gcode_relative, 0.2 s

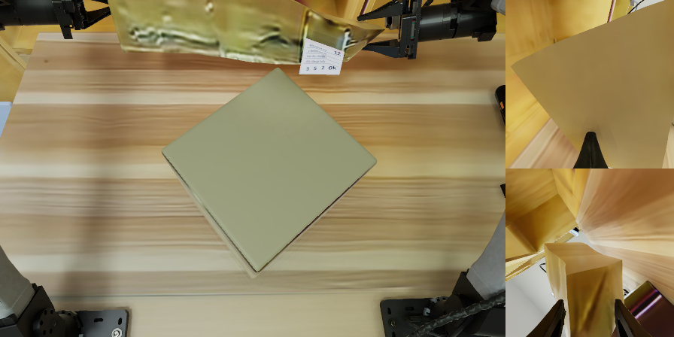R 495 -217 145, 19 92 -33, -56 -18 -81, 48. L 534 239 177, 31 -92 -25, -92 -35 16, 0. Camera 53 11 558, 38 -2 -92, -3 -100 1

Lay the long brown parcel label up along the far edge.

T1 G91 G1 X8.8 Y9.6 Z-5.8 A1.1 B14.3 C-2.8 S44.7
T2 G91 G1 X1.8 Y3.0 Z-0.1 A-1.1 B0.3 C0.0 S0.0
